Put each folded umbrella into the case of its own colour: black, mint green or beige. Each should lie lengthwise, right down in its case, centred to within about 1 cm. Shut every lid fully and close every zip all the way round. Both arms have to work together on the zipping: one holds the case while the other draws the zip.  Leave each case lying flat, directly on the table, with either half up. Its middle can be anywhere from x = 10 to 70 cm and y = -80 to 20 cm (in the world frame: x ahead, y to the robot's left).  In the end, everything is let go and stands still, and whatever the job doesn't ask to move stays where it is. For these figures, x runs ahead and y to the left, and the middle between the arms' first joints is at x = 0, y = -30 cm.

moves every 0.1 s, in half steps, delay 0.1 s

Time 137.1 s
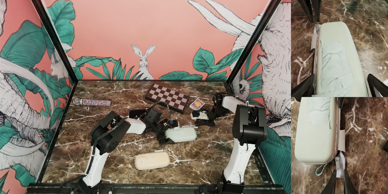C551 R570714376442582496490498599014 L539720356580559497498498400092

R453368498496498499500 L498498509
R407390508496500507520 L499474504
R370420510493504517520 L500450503
R352458516490508523527 L497422503
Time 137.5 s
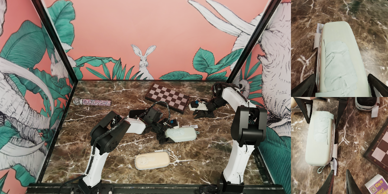C551 R561697379440580495487496599027 L538720357580560498500497400092

R350476530490510523517 L500392506
R350488548494512524525 L481360521507502495500
R349496558496514526517 L461350532507502495500
R349498558496514526526 L416384549505506507487
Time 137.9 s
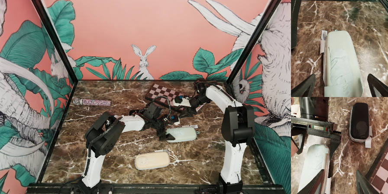C551 R539693381432573491486499599056 L538711358580560499500497400092

R346494564499514528518 L384418555502514515487
R354510565501514525520 L364458553500520524481
R361532563503514524511 L359482544497524527488
R402556552502512515506 L360504534493528529481
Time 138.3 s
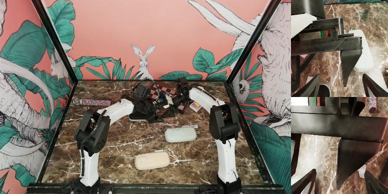C551 R512696387422562489488502599089 L519694377576565506504504400072

R439566547505512510500 L363520528489530530487
R471546533507508504500 L363510536492530527481
R481520521510504504500 L357498546493524526488
R485502511511502502500 L350502548493522529480
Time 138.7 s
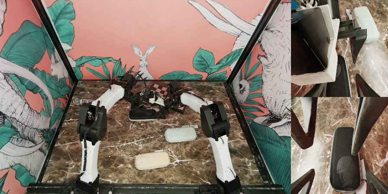C551 R504706392419558492493505600092 L498695389567575500495504400047

R491500510510502501500 L354512531490526532486
R495500509507502501500 L377550511486526528487
R496498510507502501500 L395582495482524524495
R496500507 L430600473478520515500
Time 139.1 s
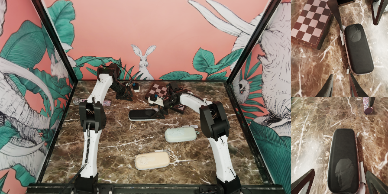C551 R503706393418557493493502600092 L476698405557582501490509401027

R498500506 L462598471484516509500
R499498504 L487556470488514505500
R500496503 L500520482496510502500
R501498501 L506492490501508499500
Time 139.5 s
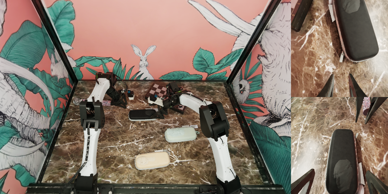C551 R502706393418557494493501600092 L467713403551585491485499401026

L508490488501508499500
L506490484499508499500
R501496501 L507490483496506499500
R501494501 L506488481496506499500
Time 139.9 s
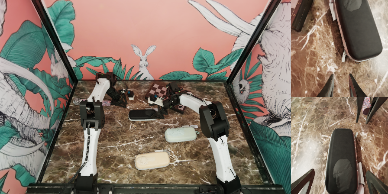C551 R502706394418557494493500600092 L467714404551586493484501401026

R500494500 L506488484
R500494500 L506488490
R500494500 L505488494
R500494500 L506490500
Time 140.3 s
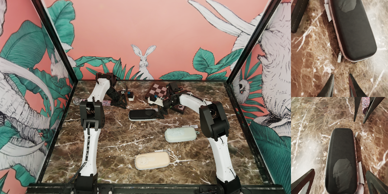C551 R502706394419558495494500600092 L467714402551585490482499402026

R500494500 L504492501
R500494500 L503494503
R500494500 L501496501
R500494500 L500494503
R500494500 L500496503
R500494500 L500496503
R500496500 L500496503
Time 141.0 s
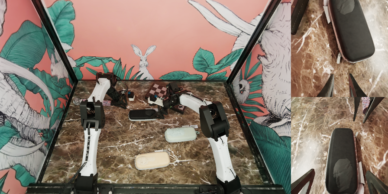C551 R502706394419558494494500600092 L468713402551585489481499402026

L500496503
L500496503
L500496503
L501496501
L501496501
R501518501500502494500 L504498504
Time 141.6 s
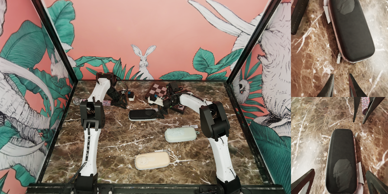C551 R502706394418558495494500600092 L468713402551585489481499402026

R503536503501502487500 L506500505
R503550503501502487500 L507504507
R501562501500500492500 L510508506
R501570501497500495500 L510518498
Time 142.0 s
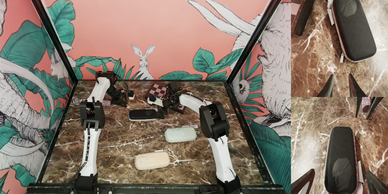C551 R502707394420560496494499600092 L468710404551585493481503402026

R503582500 L507526493492498500500
R503578500496500496500 L504528490490498499500
R504568498496500496500 L502528491490498499500
R503554500 L509536492492498500500
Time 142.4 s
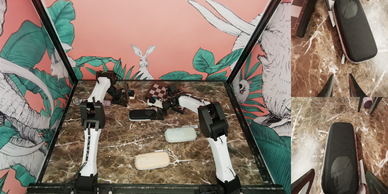C551 R502711394421561496495499600092 L469710404552585493481503402026

R503546500 L519546493494498500500
R503546500 L524554492493498502500
R503546497496500496500 L525546496
R504542496496500496500 L523528504
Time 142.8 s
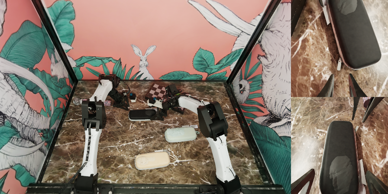C551 R502713394421561497495498600092 L471717401552585489481498402026

R503528497 L519526506
R500510500499500499471 L512516505
R501504499499500499471 L507506504
R500504497499500499484 L504502501
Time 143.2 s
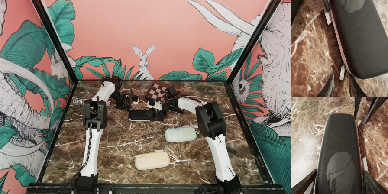C551 R502717394421561496494499600078 L473721402552585490481500402026

R501504499497500497488
R501504499497500497488
R501504499497500497488
R501504499
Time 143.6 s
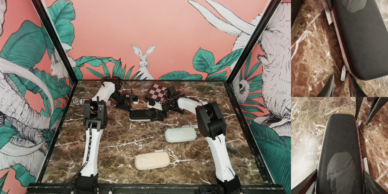C551 R502717394421561496494499600076 L474721402552585491482500402026

R501504499
R501504499
R501504499
hold
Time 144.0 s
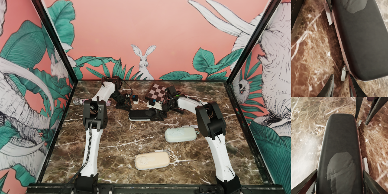C551 R502717394421562496494500600076 L474721402552585491482500402026

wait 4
L501502496500500500492
L502502494500500500492
L503502497500500500495
hold
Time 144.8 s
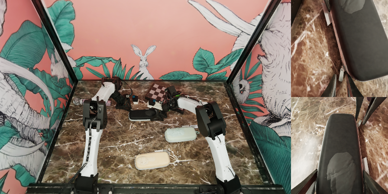C551 R502717394421562495494499600076 L474721401552585491482500402018

hold
hold
L501502501500500500482
L501502501500500500482
